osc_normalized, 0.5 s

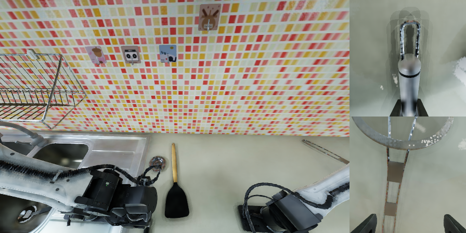R 155 -703 129, -20 -6 -98, -47 88 4, 79. L -24 111 17, -13 -29 -95, 0 -96 29, 16. Camera -80 -4 565, 73 6 -68, 5 -100 -3

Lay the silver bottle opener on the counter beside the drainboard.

[-0.012, -0.027, -0.008, -0.012, -0.005, -0.025, -0.69, 0.000, 0.000, -0.002, 0.000, 0.000, 0.000, 0.25]
